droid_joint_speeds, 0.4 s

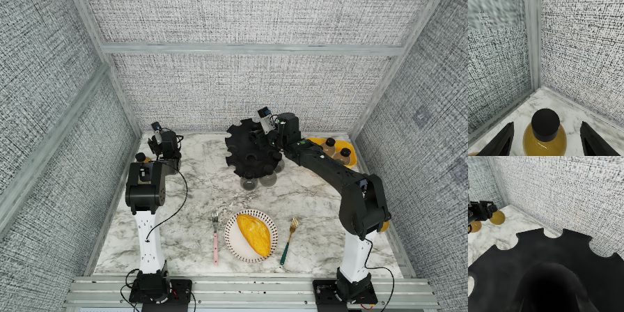R joints 24 113 94 -4 -15 -5, 519 -18 252, 70 61 -39, 65 -76 -1, 38. L joints 2 129 81 36 -35 -9, 598 418 140, 78 60 -18, 61 -79 2, 68. Camera -126 66 888, 63 0 -77, 0 -100 0

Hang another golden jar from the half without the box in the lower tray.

[0.00, 0.00, 0.00, 0.00, 0.00, 0.00, 0.66, 0.00, 0.01, -0.01, 0.03, -0.02, 0.00, 0.27]
